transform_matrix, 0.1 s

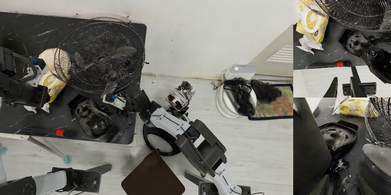R 319 207 35, 0 89 -45, 100 -3 -7, 43. L 281 387 241, 17 -1 -99, -8 -100 0, 22. Camera 134 23 820, 30 3 -95, 9 -100 0
right matrix: 0.080 0.997 -0.002 0.319 0.445 -0.034 0.895 0.207 0.892 -0.072 -0.447 0.035; gripper: 0.043
left matrix: 0.982 -0.084 0.168 0.281 -0.083 -0.996 -0.015 0.387 0.169 0.001 -0.986 0.241; gripper: 0.022

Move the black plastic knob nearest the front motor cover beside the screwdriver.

right matrix: 0.061 0.998 -0.009 0.315 0.424 -0.018 0.905 0.225 0.904 -0.059 -0.424 0.039
left matrix: 0.982 -0.084 0.168 0.281 -0.083 -0.996 -0.014 0.387 0.168 0.000 -0.986 0.241
